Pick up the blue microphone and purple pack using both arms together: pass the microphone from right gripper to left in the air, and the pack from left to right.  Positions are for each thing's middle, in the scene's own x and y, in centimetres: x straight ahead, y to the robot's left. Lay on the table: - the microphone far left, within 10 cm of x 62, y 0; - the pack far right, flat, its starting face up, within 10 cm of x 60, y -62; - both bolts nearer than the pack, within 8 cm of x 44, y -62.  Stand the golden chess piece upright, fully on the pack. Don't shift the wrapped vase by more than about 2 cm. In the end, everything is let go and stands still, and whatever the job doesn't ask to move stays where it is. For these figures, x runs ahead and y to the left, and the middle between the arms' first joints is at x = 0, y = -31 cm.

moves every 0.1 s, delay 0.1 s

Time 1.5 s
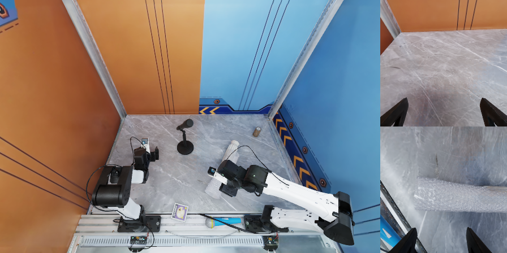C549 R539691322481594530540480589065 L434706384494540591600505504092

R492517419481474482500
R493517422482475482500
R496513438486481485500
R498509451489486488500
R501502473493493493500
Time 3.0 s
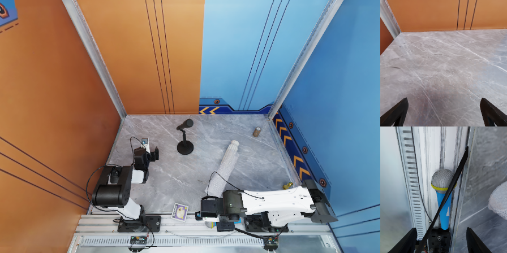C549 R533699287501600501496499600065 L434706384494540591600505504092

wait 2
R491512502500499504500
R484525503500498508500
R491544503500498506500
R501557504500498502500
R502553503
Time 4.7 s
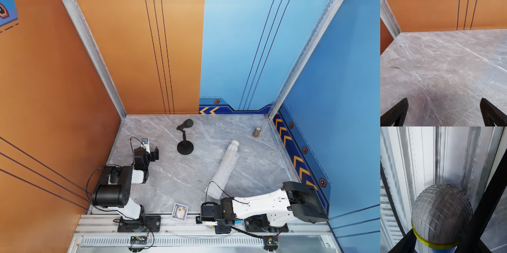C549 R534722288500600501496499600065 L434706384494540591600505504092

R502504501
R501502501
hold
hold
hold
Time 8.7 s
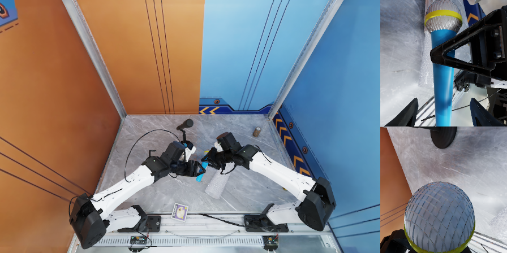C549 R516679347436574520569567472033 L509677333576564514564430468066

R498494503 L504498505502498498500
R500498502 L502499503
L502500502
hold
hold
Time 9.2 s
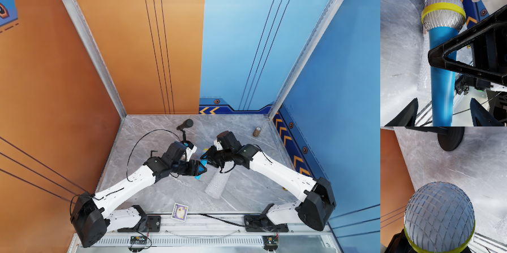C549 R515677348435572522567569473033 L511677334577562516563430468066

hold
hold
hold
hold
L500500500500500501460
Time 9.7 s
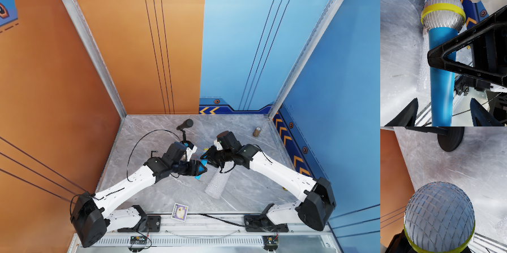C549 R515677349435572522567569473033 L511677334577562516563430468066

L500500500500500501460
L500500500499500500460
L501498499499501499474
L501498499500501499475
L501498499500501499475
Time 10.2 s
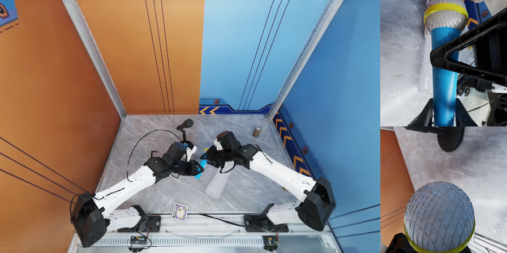C549 R515677349435572522567569473033 L511677335576563517564430468026

L501498499500501500475
L501498499
hold
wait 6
R500500499500500500528
R500500499500500500528
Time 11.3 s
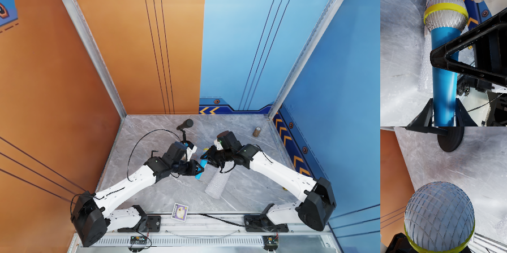C549 R515677349435572522567569473034 L511677335576563517564430468026

R500500500500500500525
hold
L500498502
L500498503
L500498503
R509499492497499498500 L499499503
R518496485495497496500 L499499502
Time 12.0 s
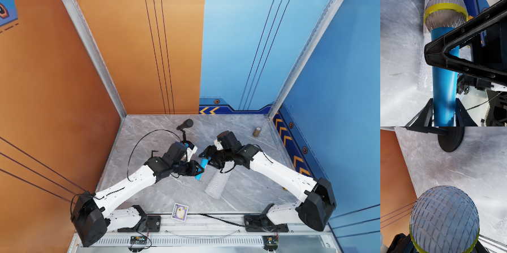C549 R515677349435572522567569474060 L511677334576563515564430468026

R528483486500497495500 L480507496500501504490
R534469490505497496500 L460515489500504510490
R533470487514494495500 L435517488501503512490
R532478482519491492500 L419519487502502514490
R525499476522489488500 L411521491502500515490
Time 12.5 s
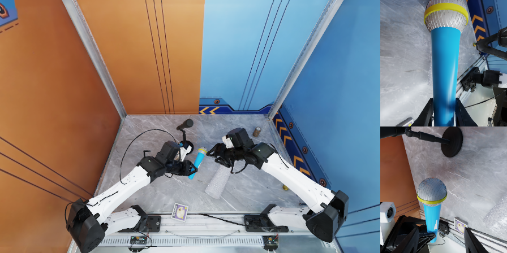C549 R525666346436571528569570482060 L499677335572566519568436465026

R521517476522488485500 L412522493503500515490
R515531476521488482500 L413524504502497516490
R511531481523488483500 L415524513502495516490
R508526485525488484500 L421523527501493515490
R508522487527489486500 L426520539502492515490
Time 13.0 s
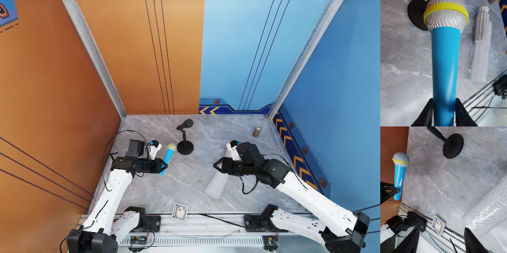C549 R532670334440571538579559514060 L462682343554577535584453473026

R506520489528490486500 L437520552503492515490
R504520490529490487500 L443520561503491516490
R502520491529491487500 L455520570503492516490
R500520493529491487500 L461520576503491515490
R497520492528491488500 L466521580504490515490
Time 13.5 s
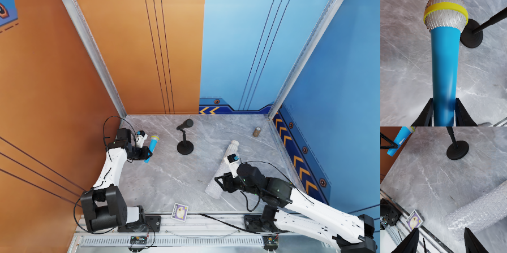C549 R534678325442565549581536547060 L440690366536584540593468484026

R496521492527491489500 L470521581503489515490
R495522491523491490500 L475523581503488514490
R495522491521492490500 L478524581503488514490
R496518493516494492500 L483530579503488514490
R497516495512496494500 L488534578502487514490
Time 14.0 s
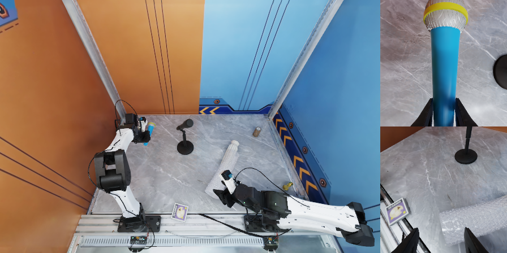C549 R531687318440558556573510568060 L431699399517587546599486491026

R500511500508499497500 L497537574503489512490
R500507502505501498500 L503538571504491510490
R501505503503502499500 L501538547503492506490
R500504502 L497538527501493504490
R501505502 L494535506499494502490
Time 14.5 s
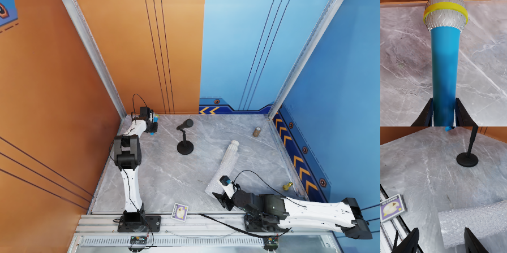C549 R531689317440555558571502571060 L434713427504586551600498495026

R501506501 L493531501498495501490
R501506501 L494527497498495501490
R501505501 L495530493496495501490
R500503500 L495528491495496500490
L495525491495496500490
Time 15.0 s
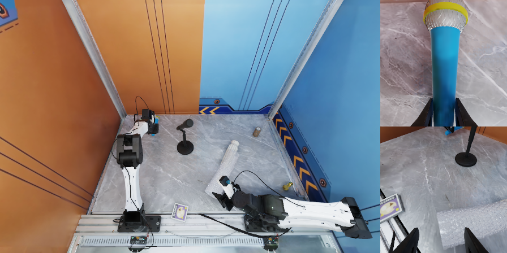C549 R531690318441555560571500570060 L433718429502585552600500497026

L495521491496496500490
L496519491496496500490
L496519491496496500490
L496517491496496500490
L496516492496497500490
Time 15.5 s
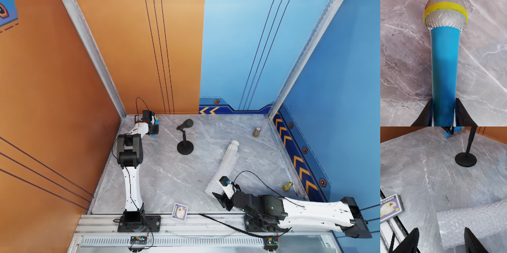C549 R531690317441555560571500570060 L433720428502586552600499498026

L497511495497497500490
L498506498
L498503498
L499503498
L499503498
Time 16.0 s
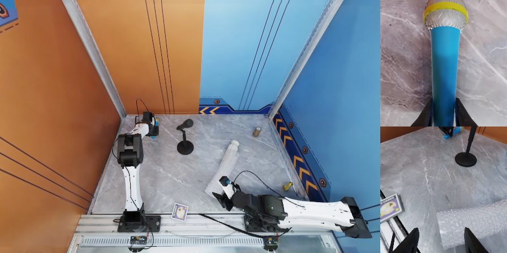C549 R531690317442555560572500570060 L433723427500587550600499500026

L499503497
L499503497
L499503498
L499502497
L500502497
L500502497
L499502497
L500502497
L500502497
L500502498
R500500500500500500532 L500500495497501500540
R500500500500500500532 L500499493496501500540
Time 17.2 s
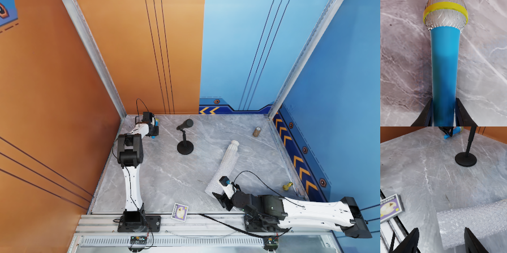C549 R531690317442555560572500570067 L433723427500587550600499501029

R500500500500500500518 L500489485495500500540
L500476482496500500529
L502449476499500500525
L504424468500500501511
L512416456501501501500
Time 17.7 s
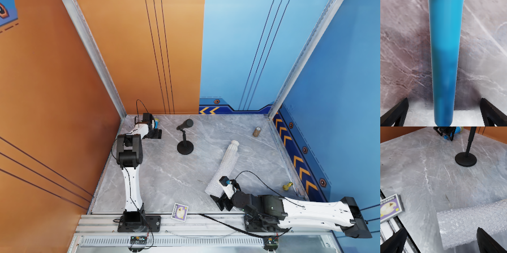C549 R531690317442555560572500570092 L433723418500592540600500501091

L520417447502502501500
L528440431498503500500
L535461423493504500500
L536474420491504500500
L534476420491502500500
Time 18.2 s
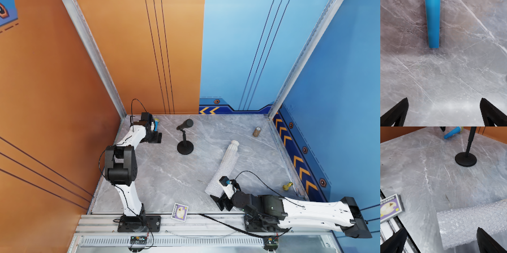C549 R531690317442555560572500570092 L440703392499595533600502498092

L533475421493501500500
L533475422494501500500
L534479423494500499500
L534484423493499499500
L535490423492498499500
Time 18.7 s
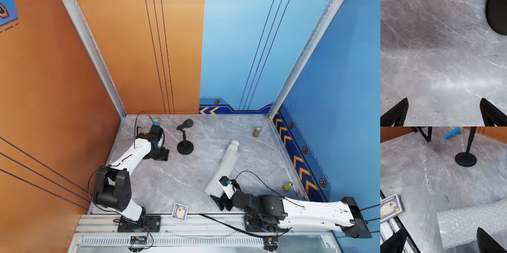C549 R531690317442555560572500570092 L453699360499598518600502492092

L535493423492497499500
L536497424492497498500
L537500424492496498500
L539503424491496497500
L541505424490496496500
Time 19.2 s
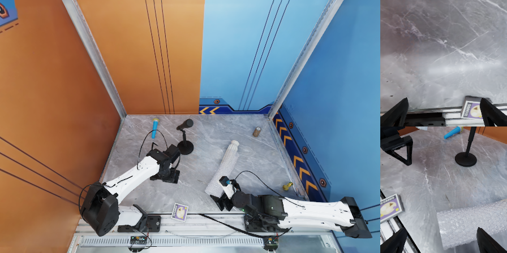C549 R531690317442555560572500570092 L468701329497600506599503486092

L539505425490498496500
L537505426490500497500
L529502439492501497500
L522501452493501498500
L513499473495498498500
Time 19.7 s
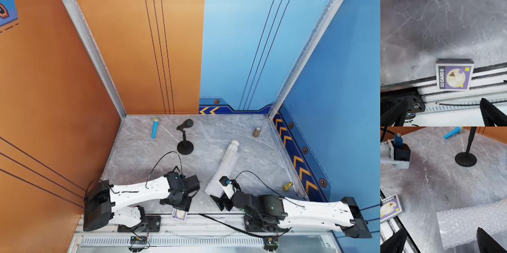C549 R531690317442555560572500570092 L482706302496600496597503476092

L509497486496497497500
L506495493497497496500
L505494494498498497500
L505494495498499497500
L505494495498500497500
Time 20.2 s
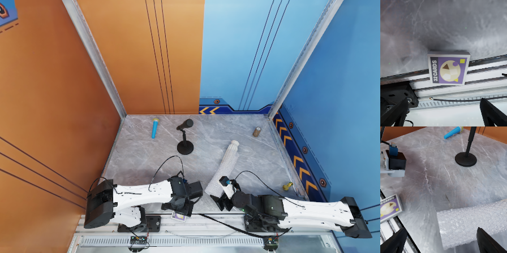C549 R531690317442555560572500570092 L483707298495600493597503478092

L505494496499500497500
L504494497
L504494499
L503495500
L502496501
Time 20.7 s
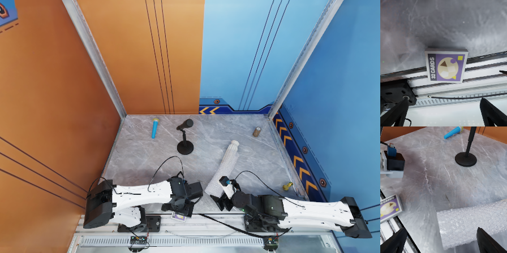C549 R531690317442555560572500570092 L484706296497600492598501478092

L501498500
hold
hold
hold
hold
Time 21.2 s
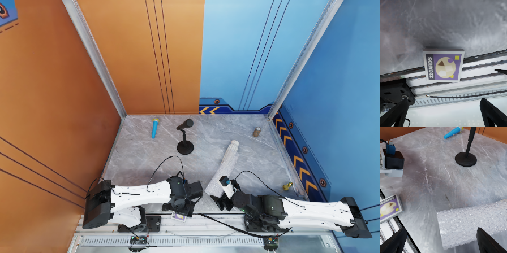C549 R531690317442555560572500570092 L484705296498600492598500478092

L504510506496502499500
L510521511492505497500
L510531517490504499500
L508538520490502501500
L504537514492502501500
L501533509494502501500
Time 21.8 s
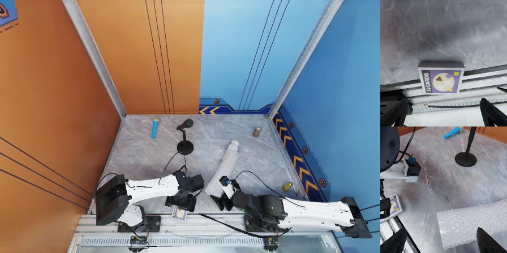C549 R531690317442555560572500570092 L487713302496599484598500479092

L500528503496502499500
L500524502498502499500
L496523499498502500500
L494522498498501502500
L493518498498501502500
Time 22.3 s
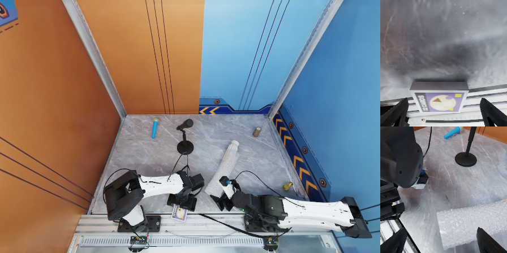C549 R531690317442555560572500570092 L487720303496598481597500478092

L494513499
L495509499
L495508499
L494508499
L494508499
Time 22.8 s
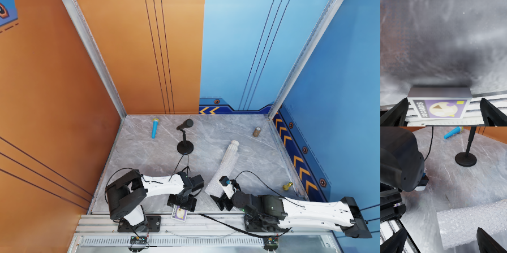C549 R531690317442555560572500570092 L487722303496598481597500477092

L495507499
L497505499
L499502500
hold
hold
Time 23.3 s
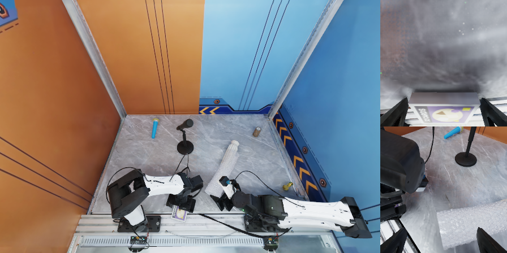C549 R531690317442555560572500570092 L486724303494598479597501477092

hold
hold
L500500500500500500460
L500500500500500500460
L500500500500500500477
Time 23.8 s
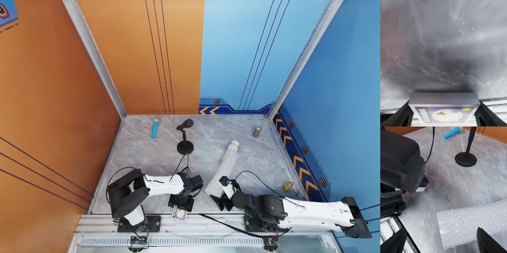C549 R531690317442555560572500570092 L486724303494598479597501477073

L499500500500500500478
L499500500500500500478
L500500500500500500478
L492485497498490505490
L485470493496480509490
L491448502497469507490
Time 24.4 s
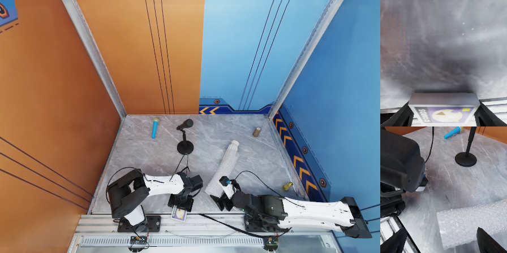C549 R531690317442555560572500570092 L484724303493597478598503480073

L503431512500463502490
L518429528502459499490
L523435536502457500490
L530452544499455502490
L536466549498455503490
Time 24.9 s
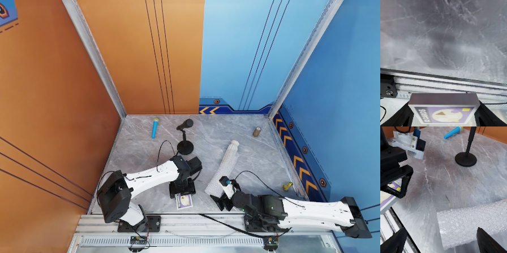C549 R531690317442555560572500570092 L491701314506598480597499525073

L542480549497459503490
L545486547498463502490
L539490536499471500490
L531493527499478500490
L517494513499486500490
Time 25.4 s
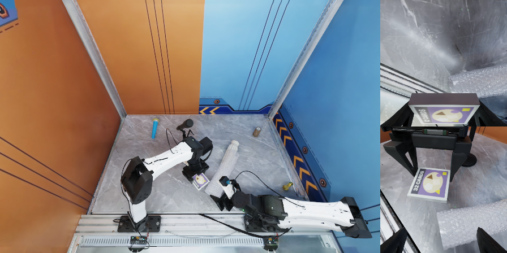C549 R531690317442555560572500570092 L508695333513598484578500563073

L509494506499491500490
L503494501499494500490
L502494501499496500490
L502494501500497500490
L503494501
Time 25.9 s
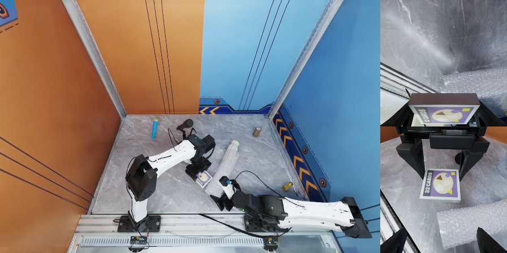C549 R531690317442555560572500570092 L511695335514598484572501569073

L502496501
L501498500
hold
hold
hold
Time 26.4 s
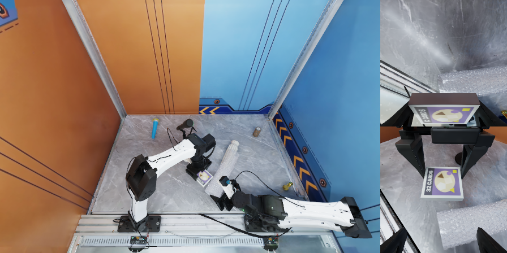C549 R531690317442555560572500570092 L511693336514598485570501571073

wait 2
R490497505500498502500
R480495511501497504500
R476497516500497503500
R475497517501498503500
R477495515501497503500
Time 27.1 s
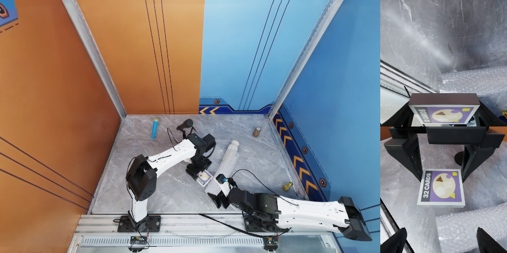C549 R528693321443557560572500569092 L511693336514598485570501571073

R478492513501497504500
R479487512502497506500
R479485511502497506500
R480486511502497506500
R481486511502498506500
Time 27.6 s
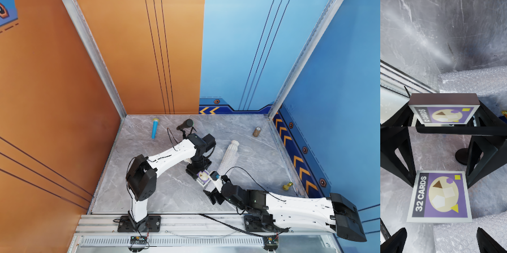C549 R523697325445559559572499569092 L511693336514598485570501571073

R482489511502498505500
R484491511501498503500
R486489509501498503500
R488487506502498504500
R490486503502498505500
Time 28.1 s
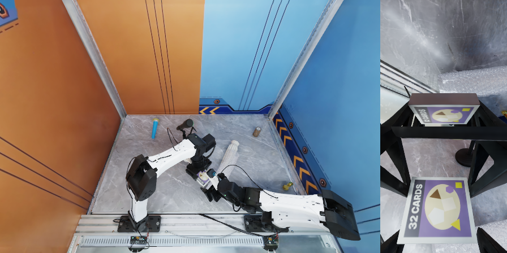C549 R521698329445559559572499569092 L511693336514598485570501571073

R491487503502498504500
R492488502502498503500
R493489502501498503500
R494490502501499503500
R496492502
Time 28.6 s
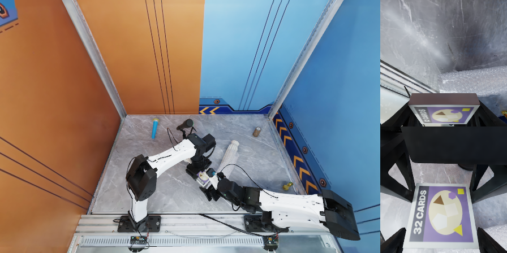C549 R519696329443557559572500570092 L511693336514598485570501571073

R498496501
hold
hold
hold
R500500500500500500460
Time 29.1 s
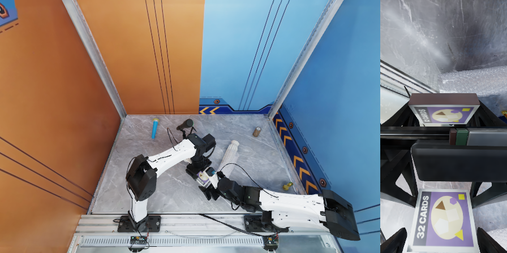C549 R518695329442556559571500570092 L511693336514598485570501571073

R500500500500500500460
R500500500500500500475
R500500500500500500478
R500500500500500500478
R500500500500500500477
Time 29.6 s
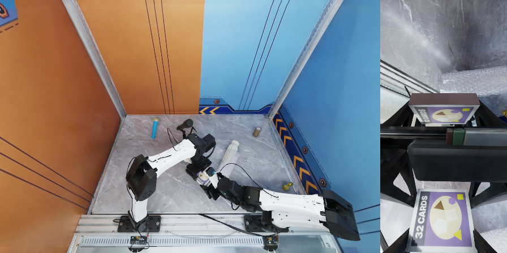C549 R518695329442556559572500570073 L511693335514598485571501571073

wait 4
L500500500500500499520
L500500500500500499520
L500500500500500499517
hold
L498500498
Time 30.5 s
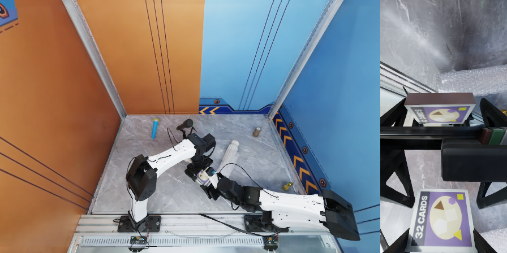C549 R518695329442556559571500570073 L512693336515598485571499571091

L498500498
L490489499499504503500
L481478500500508506500
L471467506506515506500
L463464512512521506500
R508499514500506500490 L450474509516526509500
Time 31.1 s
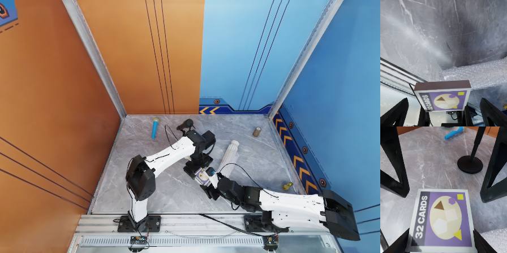C549 R518695329442556559571500570073 L510687337513598486576499565091

R515499528499512501490 L443479504518530511500
R528499549499521501490 L441485498517530511500
R535500561498526501490 L441492496516528512500
R541500568498530501490 L452496498512522511500
R542499570498532502490 L462497500510516509500
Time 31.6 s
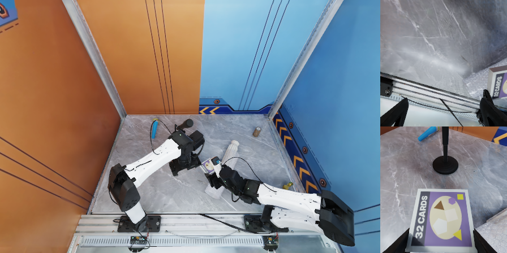C549 R528695346457557570585500552073 L491682335503600500593497537091

R543499570498533502490 L477497504508510506500
R545500570499534501490 L485499504506506504500
R547501569498535500490 L490498506505503503500
R549503567498536500490 L492498506504502502500
R550504565497536499490 L493497506504501502500
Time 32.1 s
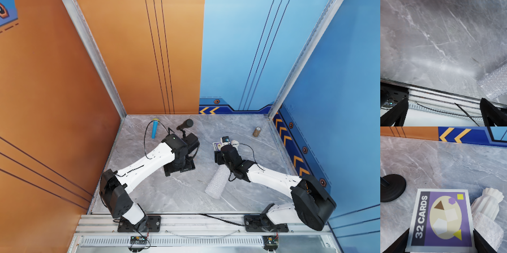C549 R545695375491560580599501511073 L485681334499600505596500527091

R553508562495536498490 L493497505504500502500
R554511558494536497490 L495498504503500501500
R555513555493537496490 L496498502
R554513552492537496490 L498499502
R554514550491537495490
